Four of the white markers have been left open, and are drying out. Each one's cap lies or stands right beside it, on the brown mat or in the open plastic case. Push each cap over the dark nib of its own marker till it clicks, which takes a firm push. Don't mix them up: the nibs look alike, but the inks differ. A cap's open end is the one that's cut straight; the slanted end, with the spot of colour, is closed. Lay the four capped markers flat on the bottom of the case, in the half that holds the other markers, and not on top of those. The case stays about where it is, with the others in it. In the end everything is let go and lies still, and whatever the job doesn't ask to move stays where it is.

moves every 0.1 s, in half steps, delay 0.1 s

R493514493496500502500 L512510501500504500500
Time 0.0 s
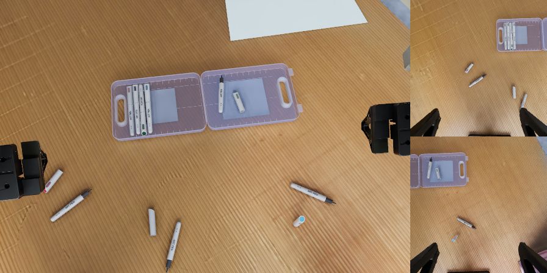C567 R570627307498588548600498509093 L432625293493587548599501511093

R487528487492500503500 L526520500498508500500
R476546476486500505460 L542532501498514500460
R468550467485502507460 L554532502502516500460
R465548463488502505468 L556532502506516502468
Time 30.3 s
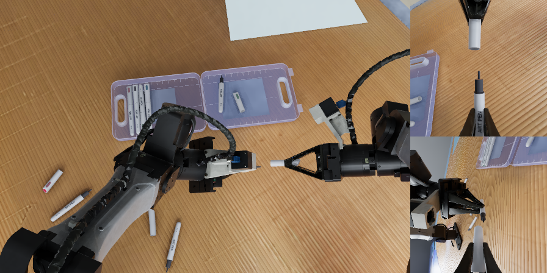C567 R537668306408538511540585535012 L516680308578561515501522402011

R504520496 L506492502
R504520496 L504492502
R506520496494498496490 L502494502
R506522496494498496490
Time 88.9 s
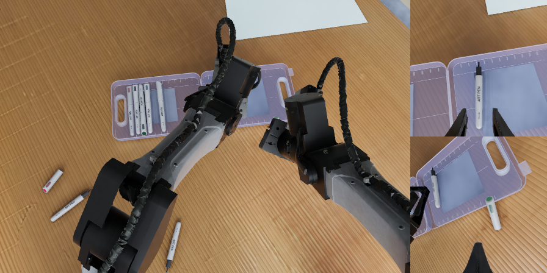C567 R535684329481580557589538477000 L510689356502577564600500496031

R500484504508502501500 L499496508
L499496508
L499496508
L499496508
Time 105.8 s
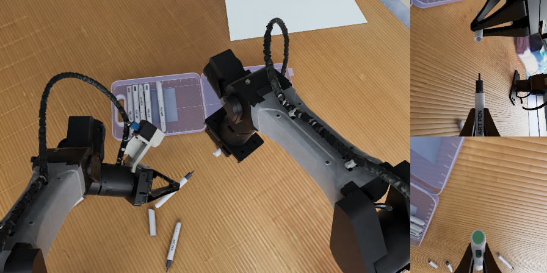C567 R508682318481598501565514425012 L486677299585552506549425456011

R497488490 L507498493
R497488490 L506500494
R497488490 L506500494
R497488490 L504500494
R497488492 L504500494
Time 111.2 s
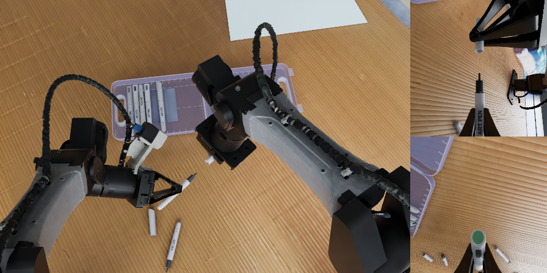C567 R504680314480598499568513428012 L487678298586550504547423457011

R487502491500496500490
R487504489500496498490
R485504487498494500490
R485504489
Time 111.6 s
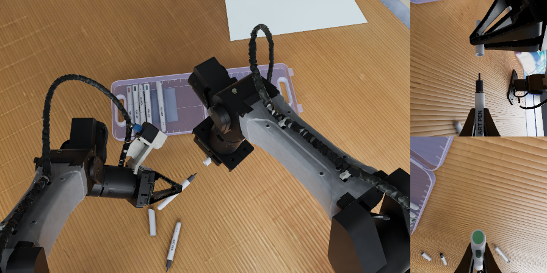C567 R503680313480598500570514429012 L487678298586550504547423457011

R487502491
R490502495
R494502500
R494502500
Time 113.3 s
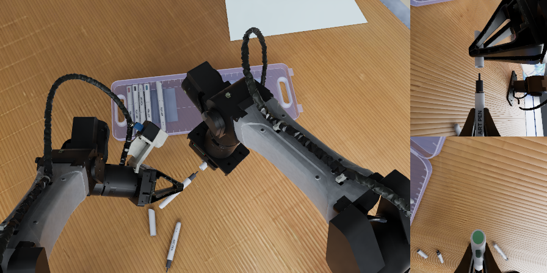C567 R501680311481598498571513431012 L488677298587550505547423457011

R485502491 L526502528
R477502484 L526504528
R468502475 L526504528
R462502469 L526504526
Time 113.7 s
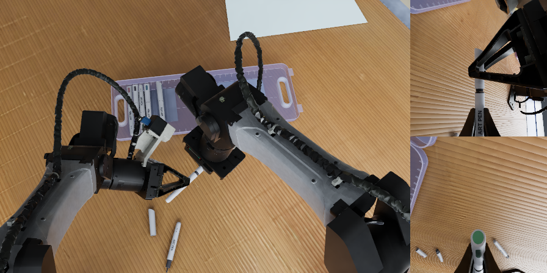C567 R499680309481598497571512430012 L491677301586551505548423457011

R451500460 L528502530
R449496462504498504490 L526498532
R449492466501496510490 L522496532
R447490466499494514490 L520492532
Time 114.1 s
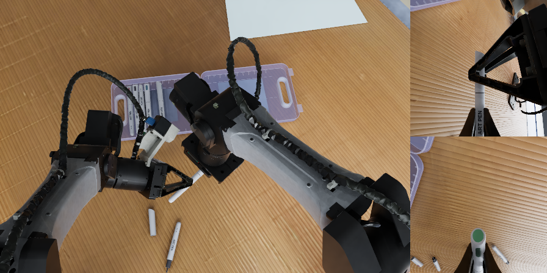C567 R500681308488599501570509429012 L492679301586551503547423457011

R445490465497494518490 L518492530
R445490463495494518490 L518494530
R454490472494494520490 L512494525
R461490481494494520490 L508492521
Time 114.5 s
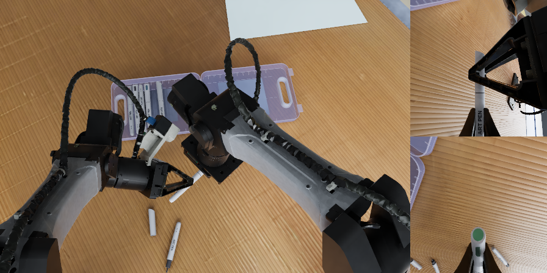C567 R500681308489599502570509430012 L493679301586551503547423458011

R467490485494494520490 L505492518
R471490490494494520490 L503492516
R471490490494494520490 L503492516
R474490494495494518490 L501492514
R480490498495496518490 L499494512
R484490503495496518490 L497494510
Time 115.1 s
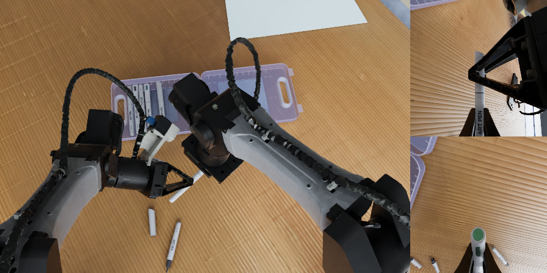C567 R500681308488599501571509430012 L493679301586551503547422458011

R488492505495496516490 L493494507
R487492507495498516490 L494494506506500498490
R488492505497496516490 L496494506508502501490
R488492505497498514490 L498496506508502501490
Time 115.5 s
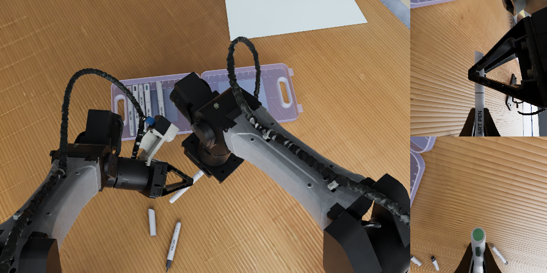C567 R500681308487599500572510431012 L492678301586551503548421460011

R488492505497498514490 L497496508510502499490
R487492507497498512490 L497496508510502499490
R489492507497498512490 L497496508510502499490
R489492507497498512490 L497496508510502499490
R487492507497498512490 L497496508510502499490
R487492507497500512490 L497496508510504499490
R490492505497500512490 L498496506510504499490
R490492505497500512490 L500496506510504501490
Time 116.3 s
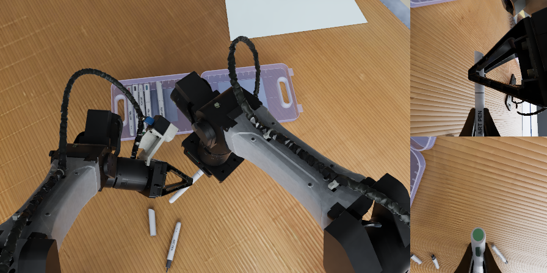C567 R499681308486599500572510431012 L492678301586551503548421461011

R490492505497500512490 L500496506510504501490
R490492505497500512490 L500496506510504499490
R490492505497500512490 L500496506510504499490
R490492505497500512521 L500496506510504501490
R490492505497500510521 L500496506510504501490
R492494505499500508516 L500496506508502499490
R504500504 L500496506
R512506503503502492500 L500496504
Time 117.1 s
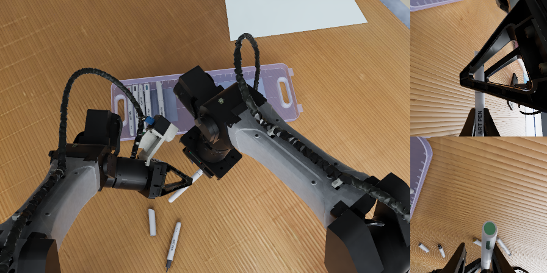C567 R496679308477597497571515431031 L492678301586551504547423458011

R516508503505502490500 L500496504
R522488506505502488500
R526468506505502488500
R530454506507492489511 L497498516501498510490
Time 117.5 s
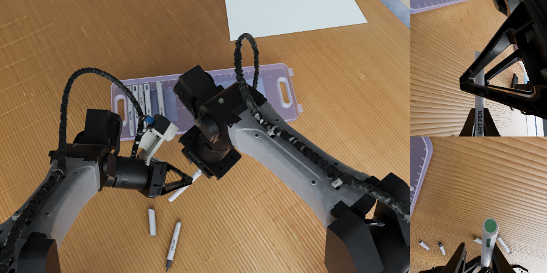C567 R496678308476597496572515432031 L492678302586551504547423457011

R532452503507480489511 L494500528501494518490
R535466495507466489506 L490496551501490532490
R539482485505456484500 L484496569501484540490
R542496481505450484500 L484496577498480544490
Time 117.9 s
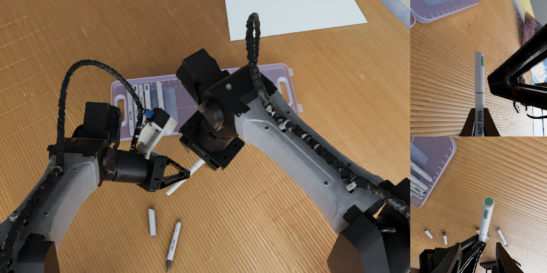C567 R496670310473596497578520441041 L491677307581558508555429455011

R540500481507446487500 L480508575496476546490
R540502481509444489500 L476516572495472544490
R542504481509444489500 L476514572495470544490
R542508477509444491500 L474510576499468542490
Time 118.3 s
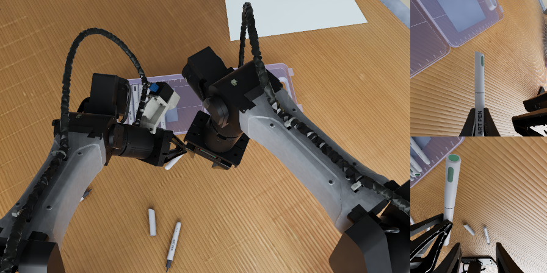C567 R499669308474596494591522464041 L489675318567572517571444458011

R546516472507444489500 L476506580503466540490
R549524468507442489500 L474508580505464539490
R547528468507442491500 L473508582507462539490
R547528468507442493500 L473508584511458537490
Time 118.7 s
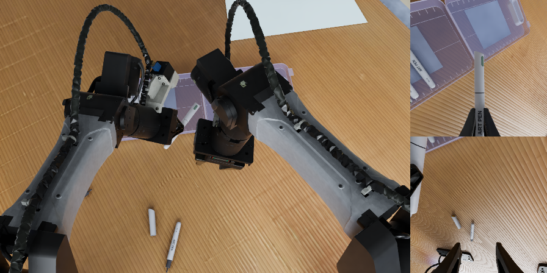C567 R502669305474596491596526491041 L487674329549583528585461465011

R547528468507442493500 L471508584515456535490
R545530469508442495500 L471508582519454534490
R545530467508442497500 L473508584524452532490
R545532469508444497500 L475510582528452528490
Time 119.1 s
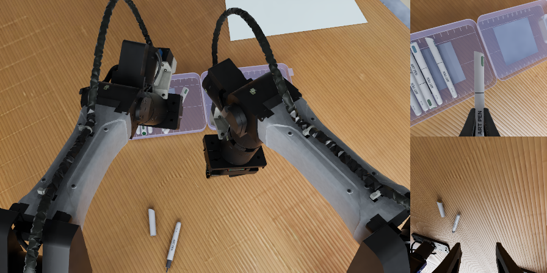C567 R506671301474596487595528515041 L484675337531587537594476476011

R542532471510444499500 L478510578532452527490
R542532471510442499500 L480514571534450523490
R543534469510442501500 L479522561536450521490
R543532469510442501500 L480532545533452517490
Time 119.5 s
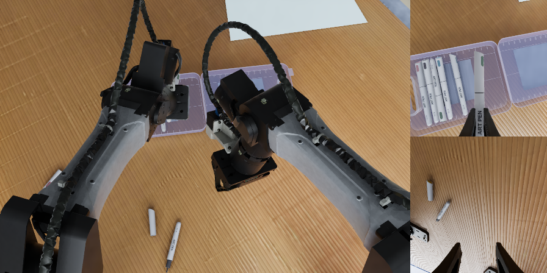C567 R510674297474595484586531541041 L483677346512585552599492491011

R541532469510442503500 L483534537531456515490
R532526476506458498500 L485518533525466508490
R530524478506460498500 L487510531520476504490
R530524476504462498500 L490506527516482501490
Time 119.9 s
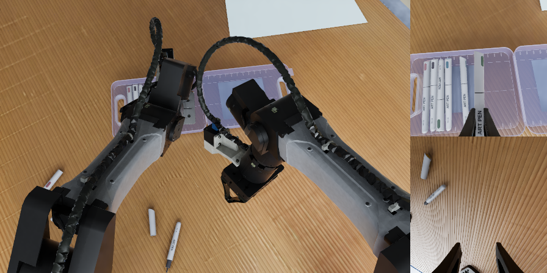C567 R514677294472594481568533565041 L482683348495579561600501507011

R534524475504466496500 L492512521512486501490
R534522475502468496500 L493520515508488501490
R530522476502468496500 L495524514506490500490
R528520478502474496500 L495520512504490500490
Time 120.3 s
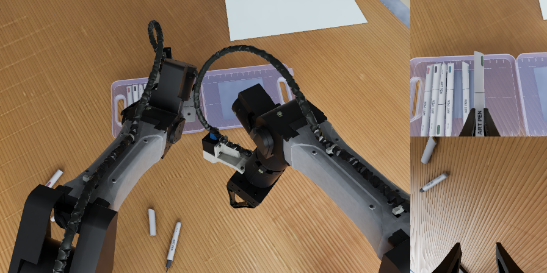C567 R516679292472594480555533577041 L481683350494576564600500510011

R528520478500478494500 L495520512504490500490
R526518478500480494500 L495518512504490500490
R526518480498484494500 L495516512504490500490
R526518480499486492500 L495516512504490500490
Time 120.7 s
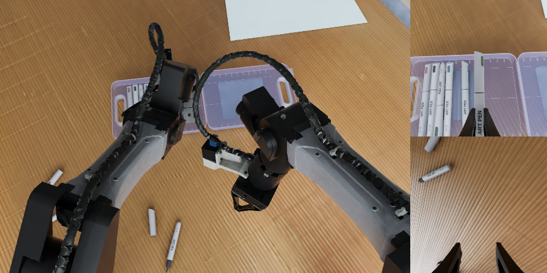C567 R517679291471593479546533583041 L481684350494576564600500510011

R524516482497488492500 L495514510504492500490
R524516482497490492500 L495512510504492502490
R522516482497494490500 L495512510504492502490
R522516482495498490500 L495512510504492502490
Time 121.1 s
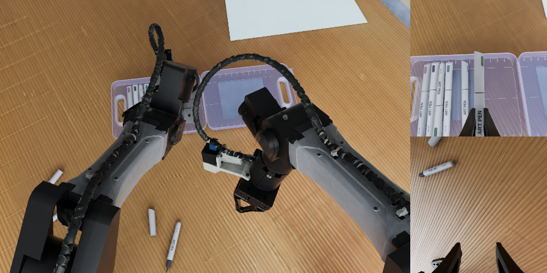C567 R518680291471593478539532586041 L481685350494576564600500510011

R522516482495498488500 L495512510504492502490
R521516484495500488500 L495512510504492502490
R521516484495500488500 L495512510504492502490
R521514484495500488500 L495512510504492500490
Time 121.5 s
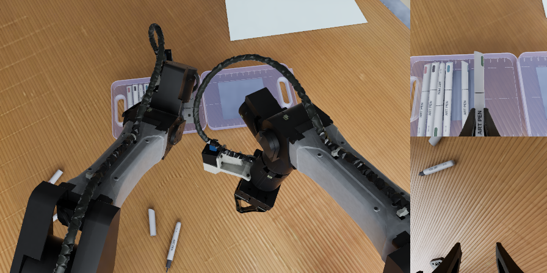C567 R518680291470593478538532587041 L481685350493576564599500510011

R522516482495500488500 L495510508504492500490
R521514484495500488500 L498504506504494500490
R521516484495500488500 L500500506
R521516484495502488500 L500500504
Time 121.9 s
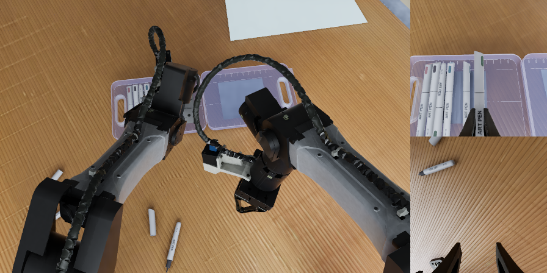C567 R518680291470593478538532587041 L480686351491576565599501512011

R521514484495502488500
R522516482495502488500
R522514482495502488500
R522516482495502488500
R521516484493502487500
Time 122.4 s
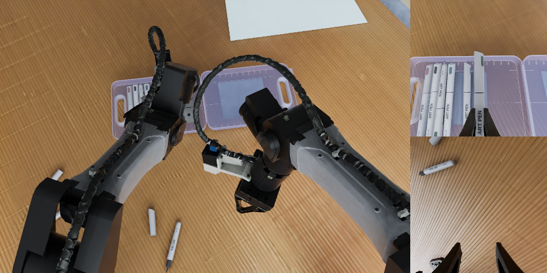C567 R518680290470593479538532587041 L480686351491575565599501513011

R521516484493502487500
R521516484493502487500
R519516483493502487500
R519516483493502487500
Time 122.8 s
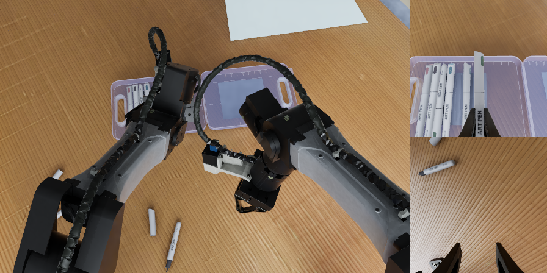C567 R518680290470593479538532587041 L480686351490575566599501514011

R519516483493502487500
R521516484493502487500 L502512500
R521516484493502487500 L502524500
R519516483493502487500 L502536500
R519514485495502488500 L502536500
R519514485495502488500 L502526502
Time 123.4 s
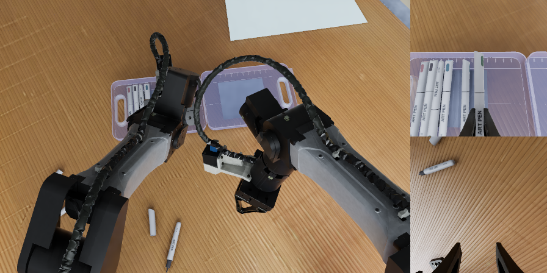C567 R518680290470593479538532587041 L480690351490575565599501514011

R519514485495502488500 L504516504
R519514485495502488500 L504512506
R519514485495502488500 L504512506
R517512487495500488500 L502510504
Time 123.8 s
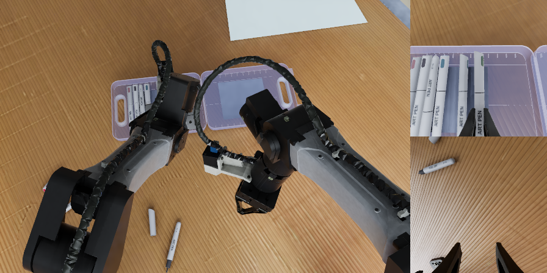C567 R519680290471593478538533586041 L480695351490575565599501514011

R513506491497500492500 L500508502
R508504495498500494500 L500508502
R506504496 L500508502
R506504496 L500510502
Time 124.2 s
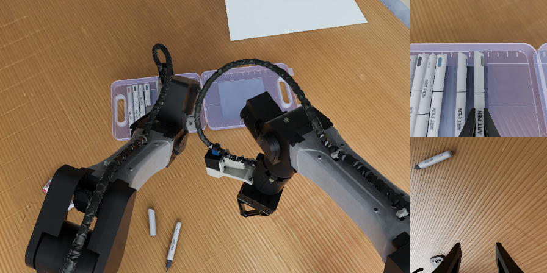C567 R520681289474594477539532586041 L480696351490575565599501514011

R506502496 L500508502
R504502496
R504502496
R504502496
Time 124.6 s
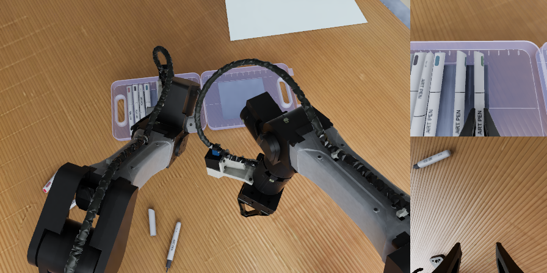C567 R520681289474594477540532586041 L481698351490575565599501514011

R504502496
R504502496
R504502496
R504502496
hold
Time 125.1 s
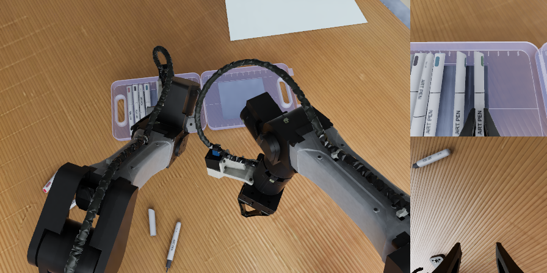C567 R520681289474594477540532586041 L481698351490575566599501514011

hold
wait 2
L500498500500500500514
L500498500500500500507
L500498500500500500505
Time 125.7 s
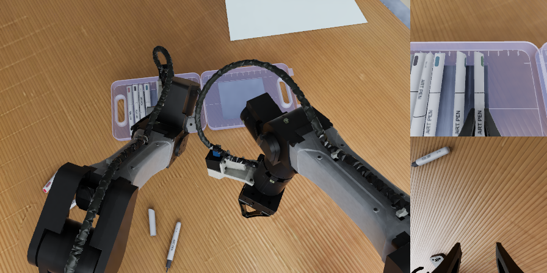C567 R521682289475594477540532586041 L481698351490575566599501514012

hold
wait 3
R494500498500490502500 L500478500
R491500493502482506500 L500458500
R485500489503468510500 L499432490490500499523
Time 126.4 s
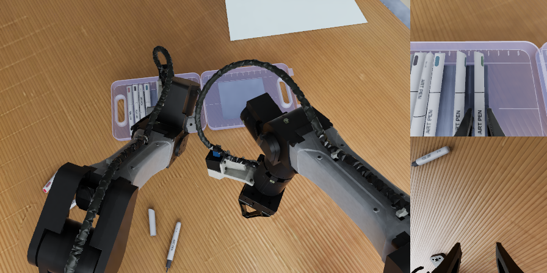C567 R521682288475594476539532586041 L480698351490575565599501514018

R479500486505456512500 L499402482482502497523
R473500482507448517500 L497394464478502494513
R472500480507446519500 L497406440475504492500
R469500482504446520500 L491436417471504492500
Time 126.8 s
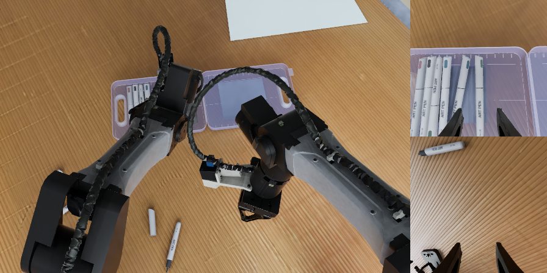C567 R519681287476594475522530593041 L481688349490580560599502513041

R470500480504444520500 L487460407468504493500
R470500480504444520500 L488468405470502494500
R468500479502444520500 L488470403473502492500
R468500479502444522500 L488474399473500492500
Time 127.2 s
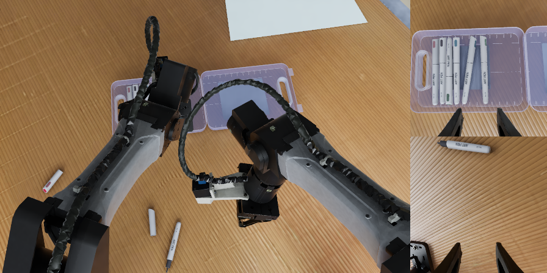C567 R517681284476593473496527596041 L479682338492587549599503511041

R468502479502444522500 L490478399475500492500
R465500481502444524500 L490480399476500494500
R465500481502446524500 L490482399476500494500
R465500483502446524500 L490484401476500494500
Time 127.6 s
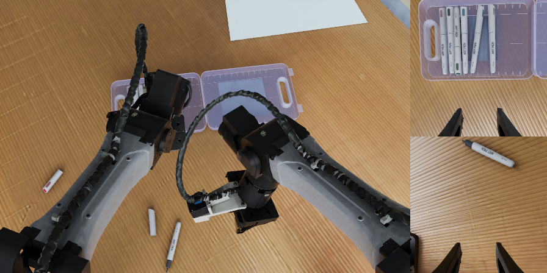C567 R514682281476592469469523592041 L477680326493592539599503512041

R465498483502446524500 L494486401477500492500
R465496485502450522500 L496490397477502492500
R467496485500454520500 L496492397477500492500
R473496488501464518500 L496494397475500492500
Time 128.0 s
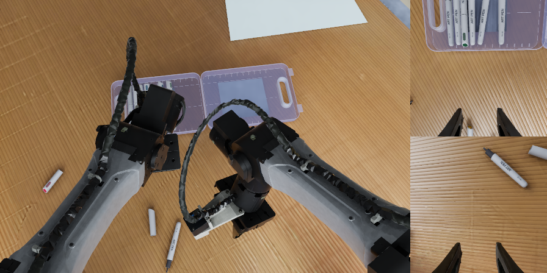C567 R511682279476591466446517583041 L475679313494595530599502512041

R477498490499472516500 L494496399475500492500
R479498492497478514500 L494502397472500494500
R481498492497482512500 L494508395470498494500
R481498492495484510500 L496514401468498493500
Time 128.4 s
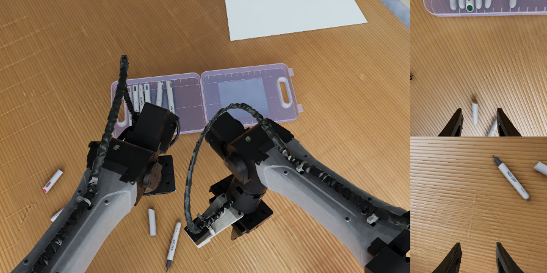C567 R510682278476591465436512576041 L473680301495598520599502512041

R481498492495488508500 L495518409468496493500
R482498495495490508500 L498514426473496492500
R482498495496492506500 L501516442475496492500
R484498497496494506500 L502516454477496492500
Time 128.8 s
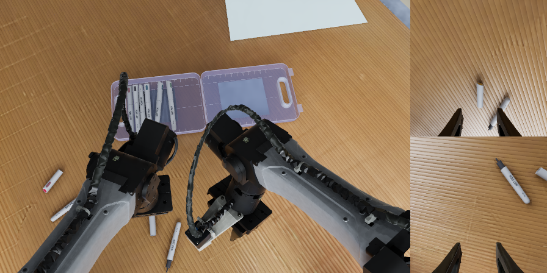C567 R509682278476590464433511573041 L472683292495600509599503513041

R484498497494496506500 L501518462478496494500
R484498497494496506500 L499516468480498496500
R484498497494496506500 L498518470482498497500
R484498497494496506500 L498516472486498497500
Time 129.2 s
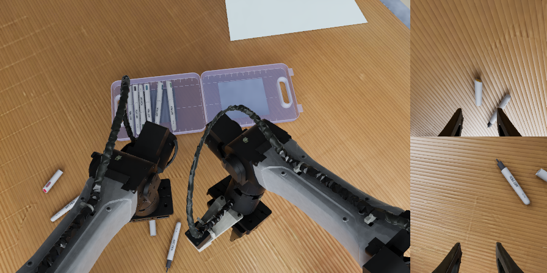C567 R509682278476590464432511572041 L473686289498600503599502513041

R486498497496496506500 L498516474488498497500
R486498497496496506500 L500516480490498497500
R486498497496496506500 L499516482492498497500
R486498497496498504500 L499514484492498495500
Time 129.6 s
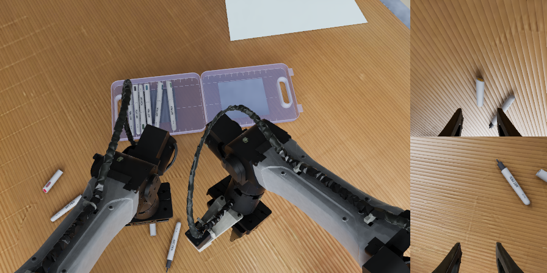C567 R509682277476590464432511572042 L472688288497600500599503513041

R486498497494498504500 L499512482492498495500
R486498499496498504500 L501508484492498497500
R488498499496498504500 L501506482492498497500
R490498497 L501504482492498497500
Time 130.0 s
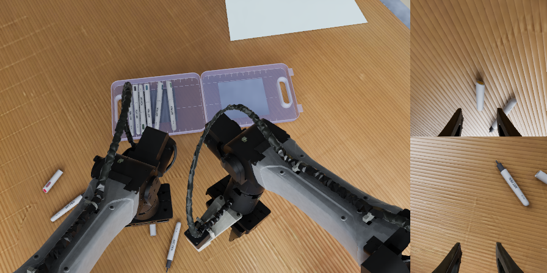C567 R508682278476590464431511572042 L472690288498600501599502514041

R490498497 L499502482492498497500
R490498497 L499500482490498497500
R490498497 L500500480490498497500
R490498497 L500500480490498497500
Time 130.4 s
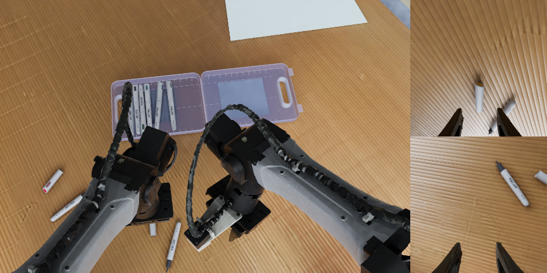C567 R508682277476590463431511572042 L472690288498600501599502514041

R492498497 L500500480492500497500
R494500498 L500500480492498497500
L499500482492498497500
L499500482492498497500
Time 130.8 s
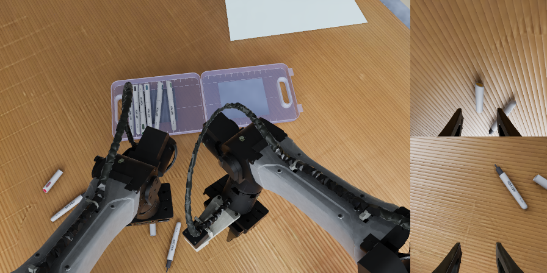C567 R507682277475589462431511571042 L472690288498600501599502514041

L499498482492498497500
L500498480492498497500
L502510478492500497500
L502522476492500497500
L504532474492498497500
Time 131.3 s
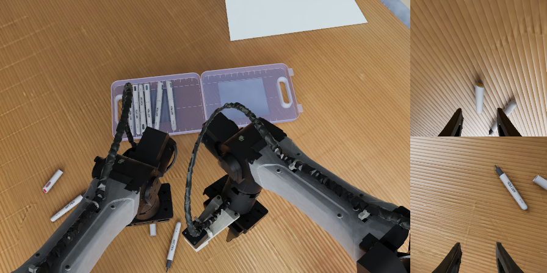C567 R507682277475589462431511571042 L472691288498600501599502514041

L504534476492498497500
L506528480492498497500
L507524485494500496500
L507520487494500496500
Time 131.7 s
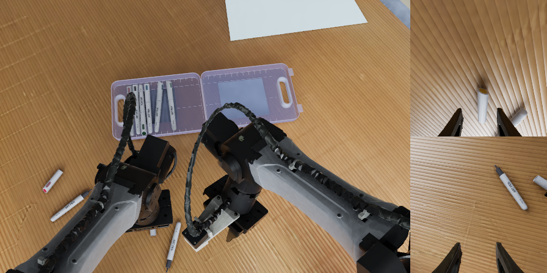C567 R507682277475589462431511571042 L471696286497600499599503515041

L507520485494500496500
L505518484492500497500
L505516482492500497500
L505514482492500497500
